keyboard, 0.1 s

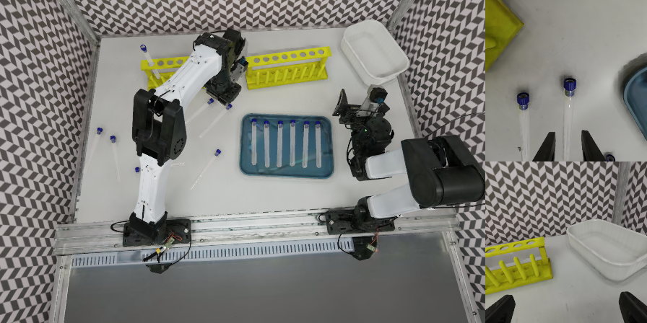R 348 696 427, 8 10 99, 99 7 -8, 92. L -61 758 444, 0 100 3, 80 1 -60, 25. Camera 836, 0 95 30, 100 0 0

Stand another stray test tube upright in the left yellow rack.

L> d1 r1 w1 x1
